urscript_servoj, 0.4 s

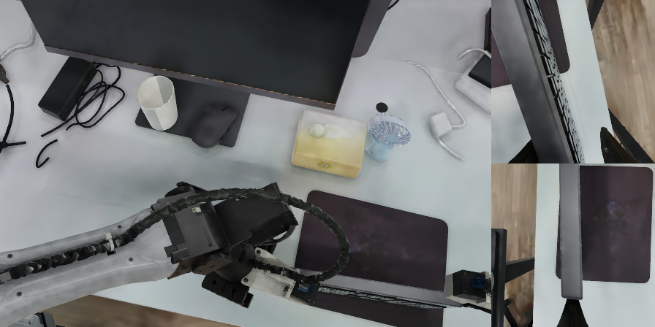R joints -19 79 57 -79 -26 -113, 190 -300 135, -2 47 -88, 100 2 -1, 0. L joints -55 93 70 -52 13 48, 167 12 123, -5 -32 -95, -97 23 -3, 56. Camera 58 4 811, 39 8 -92, 20 -98 0
servoj([-0.3384, 1.3727, 0.9904, -1.3783, -0.4510, -1.9674]) # right
rq_move(255) # right
servoj([-0.9523, 1.6257, 1.2144, -0.9155, 0.2264, 0.8303]) # left
rq_move(103) # left

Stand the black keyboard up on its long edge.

servoj([-0.3352, 1.3689, 0.9879, -1.3604, -0.4256, -1.9608]) # right
servoj([-1.0788, 1.9994, 1.6879, -1.0966, 0.0457, 0.4595]) # left
rq_move(127) # left
